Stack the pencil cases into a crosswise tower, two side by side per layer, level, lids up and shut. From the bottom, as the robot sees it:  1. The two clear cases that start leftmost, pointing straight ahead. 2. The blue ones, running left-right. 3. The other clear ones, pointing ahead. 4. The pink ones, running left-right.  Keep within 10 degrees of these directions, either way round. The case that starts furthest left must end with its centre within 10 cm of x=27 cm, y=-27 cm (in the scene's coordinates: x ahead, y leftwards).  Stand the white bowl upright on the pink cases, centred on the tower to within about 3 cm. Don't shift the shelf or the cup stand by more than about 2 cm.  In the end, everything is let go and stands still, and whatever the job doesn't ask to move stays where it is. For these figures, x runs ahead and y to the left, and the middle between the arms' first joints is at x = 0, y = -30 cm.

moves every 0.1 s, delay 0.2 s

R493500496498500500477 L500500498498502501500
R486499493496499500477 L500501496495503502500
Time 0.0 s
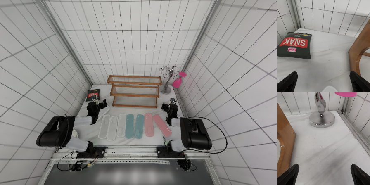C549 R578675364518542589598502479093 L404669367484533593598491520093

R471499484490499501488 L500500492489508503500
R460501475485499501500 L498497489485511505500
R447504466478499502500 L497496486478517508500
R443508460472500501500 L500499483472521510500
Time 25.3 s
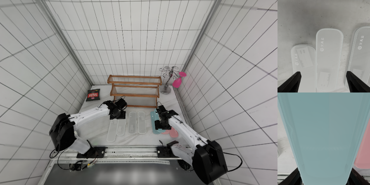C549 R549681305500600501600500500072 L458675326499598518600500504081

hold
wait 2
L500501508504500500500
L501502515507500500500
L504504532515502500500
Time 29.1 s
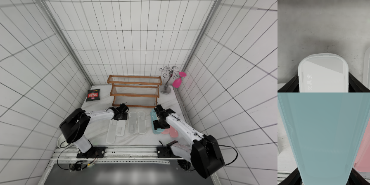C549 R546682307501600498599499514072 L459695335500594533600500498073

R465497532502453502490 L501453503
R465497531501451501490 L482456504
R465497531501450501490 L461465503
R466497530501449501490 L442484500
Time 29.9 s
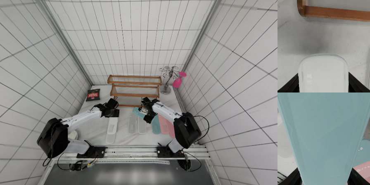C549 R524680326500600500551500586072 L441679335500594534600499503073

R477509517499463499490 L498499502501505500490
R487517509499474499490 L502498503502504500490
R491522506499483499490 L501498504502502500490
R495522503500490500490 L501498504
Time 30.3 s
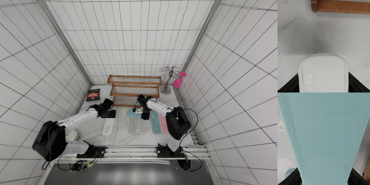C549 R516682334500600501513499599072 L436680334501595532600500500073

R497522501499494499490 L501498504
R499519498499496499490 L501498504
R499515499499497499490 L501498503
R499511498 L501499502
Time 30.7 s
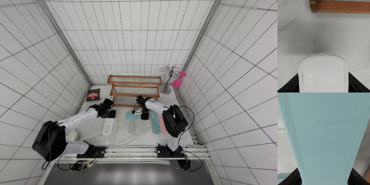C549 R514687335500600501504499600072 L436680334501595532600500498073

R499509498
R500508497
R501508496
R501507496498498498490
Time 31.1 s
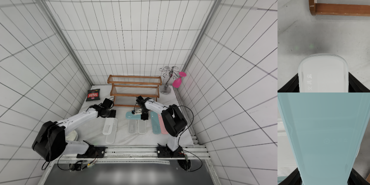C549 R514688336499600502503498600072 L436680335501594533600499498073

R501507496498498498490
R501505497498499499514
R501502498499499499511
R501492499499500500509
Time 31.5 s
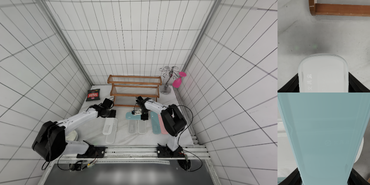C549 R514690335500600501502499600072 L436680335501594534600499498073

R500485499
R501471498
R501457499500502500500
R506456494501509501500
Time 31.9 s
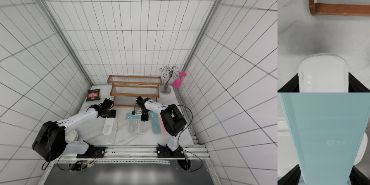C549 R514689335501600500502500600083 L436680335501594533600499498073

R512459488501517501500
R520471479500528500500
R525482475498537499500
R528492471497544499500
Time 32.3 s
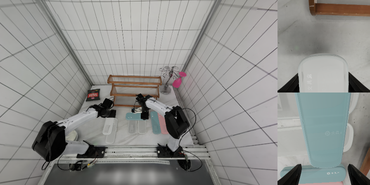C549 R514679334499600502508498600083 L436680335501594533600499498073

R529495473498548499500
R528495475500551500500
R527494477501552501500
R526494478501553501500
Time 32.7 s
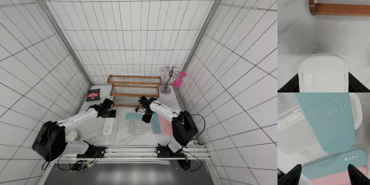C549 R522678325501600499544500590083 L436680335501594533600499498073

R525495479502553501500
R524496479502553501500
R524496478502552501500
R521496482501547501500
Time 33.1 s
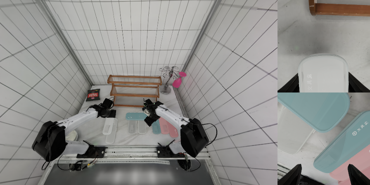C549 R531678317501600499581500559083 L436680335501594533600499498073

R519496483501542501500
R515497487500533500500
R512497488500526500500
R508497493500517500500
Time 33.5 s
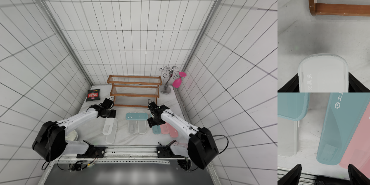C549 R538678311500600501598500521083 L436680335501594533600499498073

R505497495500511501500
R504497497500507501500
R503497498500505501500
R503496498500505501500
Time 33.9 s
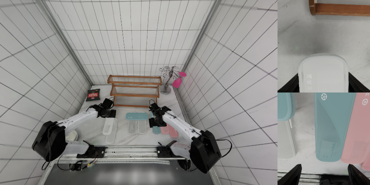C549 R539678309500600501600500507083 L436680335501594533600499498073

R503496498500504501500
R502497498500503500500
R501498498
hold
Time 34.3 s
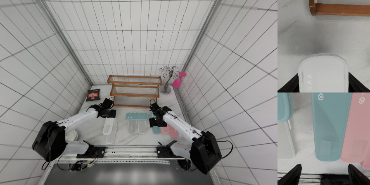C549 R540677309500600501600500504083 L436680335501594534600499498073

hold
hold
hold
hold
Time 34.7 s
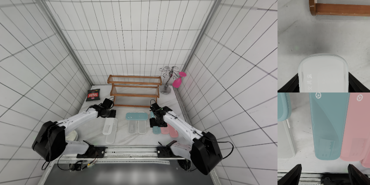C549 R540677309500600500600500503083 L436680335501594534600499498073

R500501493
R501502485
R503507469
R504511458
R504522462
R504529472
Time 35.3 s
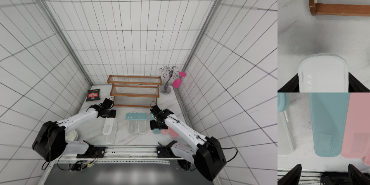C549 R541678303499600502600500504083 L436680335501594534600499498073

R502534487
R498533499
R494526507503501503500
R492521509504500503500
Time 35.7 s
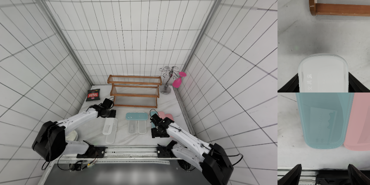C549 R544687292502600498600498503083 L436680335501594534600499498073

R493515509504499503500
R494512508503499502500
R495508506
R496505505
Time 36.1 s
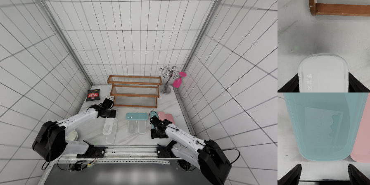C549 R543693292501600499600499502083 L436680335501594534600499498073

R497503507
R497502510
R498502513
R497501517
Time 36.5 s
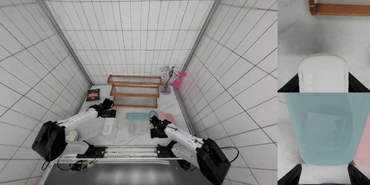C549 R542694293500600500600500502083 L436680335501594534600499498073

R496500523503498502500
R495499527503498502500
R495501532504497502500
R495501535504496502500
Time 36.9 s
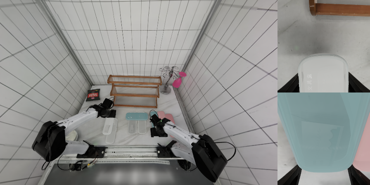C549 R543695296501600497600499501083 L436680335501594534600499498073

R496502535504496502500
R496502534504496502500
R496502526504496501500
R497501519504496501500
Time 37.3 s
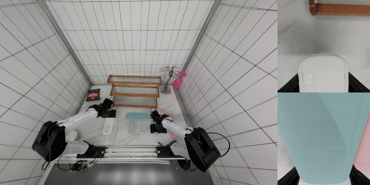C549 R543696303501600497600499500083 L436680335501594534600499498073

R497501514505497501500
R498501512504497500500
R499499510503498500460
R499497510504498500460
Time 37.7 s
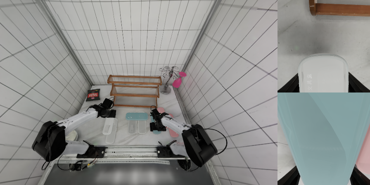C549 R543696306500600497600500501083 L436680335501594534600499498073

R499490509503498500460
R499483508503498500460
R499466507503498500460
R500453505502497499490
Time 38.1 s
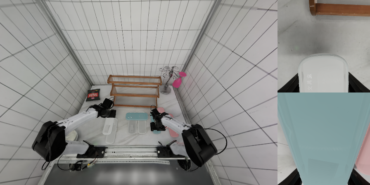C549 R542695307499600498600501502072 L436680335501594534600499498073

R497453502500491499490
R495460498499484498490
R490477493497474496490
R485487493497465496490
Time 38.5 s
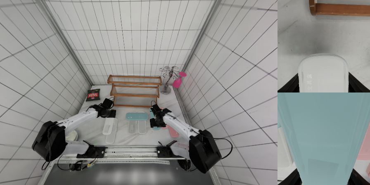C549 R540682311497600504600503506072 L436680335501594533600499498073

R481494497498458497490
R479498501499455497490
R477499504500453498490
R475499505501451499490
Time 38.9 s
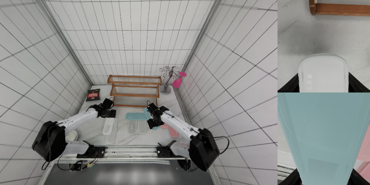C549 R534678310498600500593501537072 L436680335501594533600499498073

R475499507501450500490
R474500507502450500490
R473500508502450501490
R471500509502450501490
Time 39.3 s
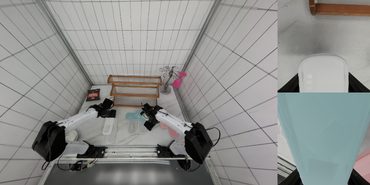C549 R526679310500600498566501575072 L436680335501594533600499498073

R474499509502455501490
R475499508502460501490
R482499506502469501490
R486500505502476501490
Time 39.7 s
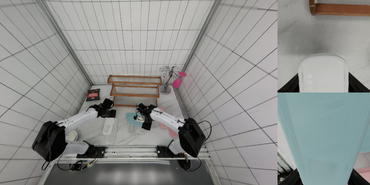C549 R518679311500600498526502597072 L436680335501594533600499498073

R491500504501485501490
R493499504501491501490
R494499504501494501490
R494499503501496501490
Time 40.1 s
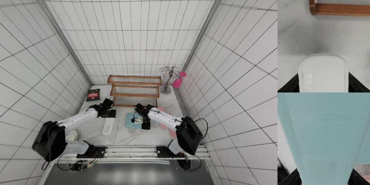C549 R515679312501600499505501600072 L436680335501594533600499498073

R495499503501497500490
R495499503
R496499502
R498500501
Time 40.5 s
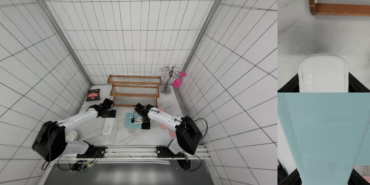C549 R515679313500600500502500600072 L436680335501594533600499498073

hold
hold
hold
hold
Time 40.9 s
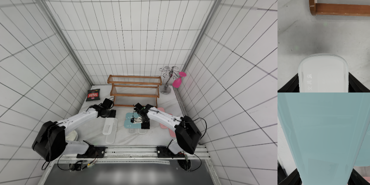C549 R514679313500600500501500600072 L436680335501594533600499498073

hold
R500508500
R500517500
R500525499
R503531497
R503528497
R502523498
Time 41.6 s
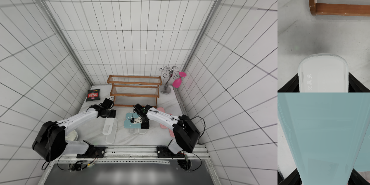C549 R513683314500600501501499600072 L436680335501594533600499498073

R501518499
R501515498
R502511497
R503508497
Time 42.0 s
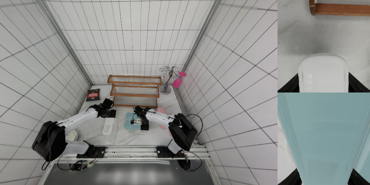C549 R513689314500600501500499600072 L436680335501594533600499498073

R505502496499501500514
R506499495499501499509
R506492495498501499507
R506485495
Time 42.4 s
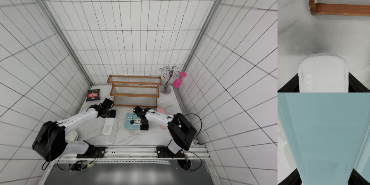C549 R512690314499600502500498600078 L436680335501594533600499498073

R507470495 L507499500
R508458495499503500500 L514498501
R522460492499511499512 L530496502
R536468488498519498512 L544493505
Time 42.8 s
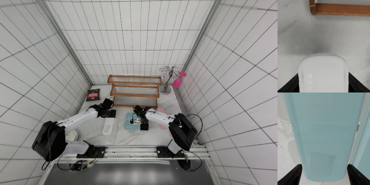C549 R512686315499600502500498600081 L436680335501594533600499498073

R554484484496530497507 L561490508
R564495482495539497500 L569488508501497499490
R569503479494544497500 L573489507501495499490
R567504480495546498500 L572490506501494500490
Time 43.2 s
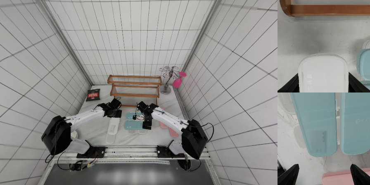C549 R520675315497600505517496598092 L452679335502595533600500494073

R563504481496548498500 L570491504500493500490
R562504481496548499500 L569491504500494501490
R561505481496548499500 L567492503500494502490
R560506481495547499500 L566493502499494502490
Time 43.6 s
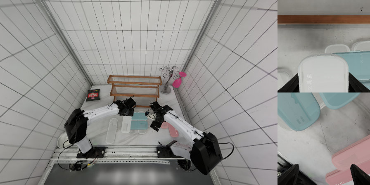C549 R541675312499600504560498580092 L479676337504594534600498495073

R558506480495545500500 L555501500499495503490
R557506479496544500500 L544508499498496504490
R550506480496538501500 L521517497498496505490
R542505481497533501500 L507523498498497505490
